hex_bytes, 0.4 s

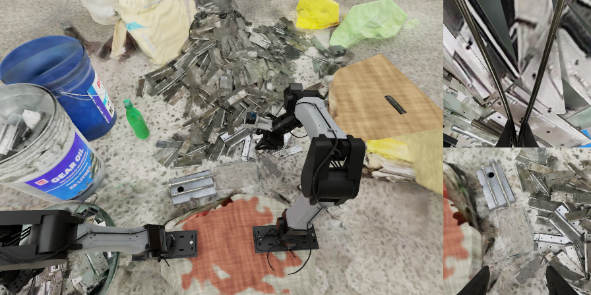R 131 676 436, -54 84 5, 12 1 99, 62. L -540 757 37, 10 99 12, -89 4 45, 12. Camera 959, 0 86 51, 100 0 0

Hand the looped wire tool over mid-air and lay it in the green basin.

8008008008008008005817F87FE7E480A8027FB9DD
